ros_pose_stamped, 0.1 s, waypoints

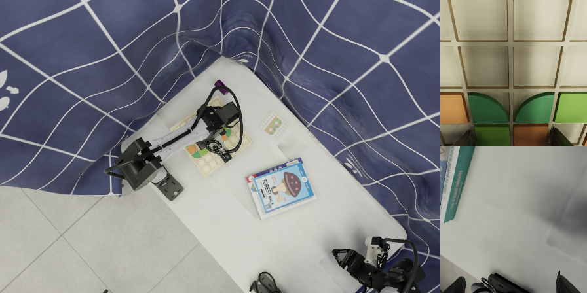R 261 -319 150, -9 44 -90, 13 -89 -44, 73. L 228 280 82, -7 2 -100, -99 13 8, 62. Camera 130 115 1234, 9 10 -99, 72 -69 0
right_pose: {position: {x: 0.2611, y: -0.3187, z: 0.1495}, orientation: {x: -0.971, y: -0.075, z: 0.027, w: 0.226}}
right_gripper: {position: 0.0732}
left_pose: {position: {x: 0.2280, y: 0.2798, z: 0.0820}, orientation: {x: 0.657, y: -0.753, z: -0.031, w: 0.022}}
left_gripper: {position: 0.0616}

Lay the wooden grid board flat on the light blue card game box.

right_pose: {position: {x: 0.2610, y: -0.3187, z: 0.1495}, orientation: {x: -0.972, y: -0.074, z: 0.023, w: 0.221}}
right_gripper: {position: 0.0730}
left_pose: {position: {x: 0.2495, y: 0.1933, z: 0.1371}, orientation: {x: 0.632, y: -0.775, z: 0.007, w: 0.001}}
left_gripper: {position: 0.0566}
